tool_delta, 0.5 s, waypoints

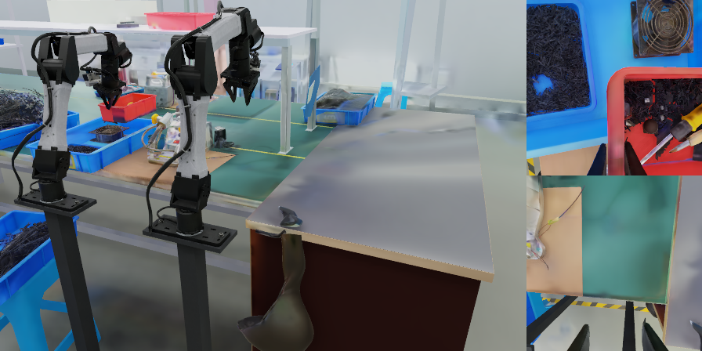R -68 289 1250, 0 95 32, 92 13 -38, 39. L -566 371 1513, -24 93 28, 44 -16 88, 13. Camera 556, 0 40 92, 100 0 0

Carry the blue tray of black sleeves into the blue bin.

R500500500500501500501 L504507547505504492487
